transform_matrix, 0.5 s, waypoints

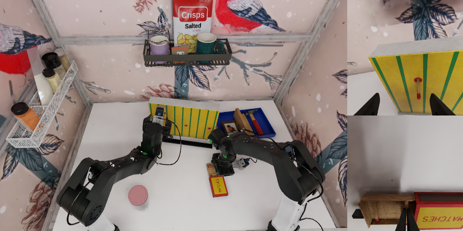R 268 -139 27, -4 7 -100, -99 -13 3, 3. L 443 127 212, 98 -7 -18, -10 -98 -17, 69. Camera -121 64 888, 65 0 -76, -2 -100 -1
right matrix: 0.129 -0.991 -0.041 0.268 -0.989 -0.131 0.070 -0.139 -0.075 0.032 -0.997 0.027; gripper: 0.003
left matrix: 0.164 -0.096 0.982 0.443 -0.180 -0.981 -0.065 0.127 0.970 -0.166 -0.178 0.212; gripper: 0.069

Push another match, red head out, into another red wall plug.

right matrix: 0.531 -0.847 -0.015 0.268 -0.847 -0.531 0.029 -0.084 -0.032 -0.003 -0.999 0.132; gripper: 0.000
left matrix: 0.156 -0.555 0.817 0.331 -0.207 -0.827 -0.522 0.054 0.966 -0.088 -0.244 0.161; gripper: 0.024
